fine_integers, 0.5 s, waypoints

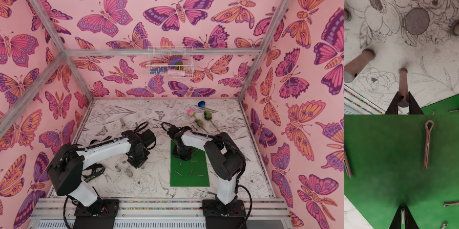R 250 -112 17, -1 0 -100, -26 -97 0, 5. L 197 108 73, -1 0 -100, 80 -60 -1, 13. Camera -126 -62 882, 63 1 -78, 0 -100 -1
24976,-11172,1660,31113,-4107,-196,453,19704,10751,7318,-28079,-13935,80,1342

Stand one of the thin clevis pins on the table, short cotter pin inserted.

26473,-9668,10660,33261,-2692,471,0,20708,9253,15818,-30203,-12440,-882,0
